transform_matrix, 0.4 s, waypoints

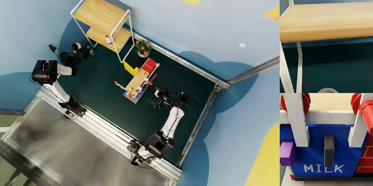R 375 -171 174, 6 94 -34, 100 -6 1, 91. L 433 442 113, 99 -16 -5, -16 -99 1, 20. Camera 183 -180 1007, 18 11 -98, 53 -84 1
right matrix: 0.015 0.998 0.058 0.375 0.337 -0.059 0.940 -0.171 0.941 0.005 -0.338 0.174; gripper: 0.091
left matrix: 0.047 -0.163 0.986 0.433 0.004 -0.987 -0.163 0.442 0.999 0.011 -0.046 0.113; gripper: 0.020

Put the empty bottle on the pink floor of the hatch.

right matrix: 0.016 0.998 0.059 0.375 0.338 -0.061 0.939 -0.171 0.941 0.004 -0.339 0.174; gripper: 0.092
left matrix: 0.056 -0.656 0.753 0.401 -0.032 -0.755 -0.655 0.286 0.998 0.013 -0.063 0.127; gripper: 0.000
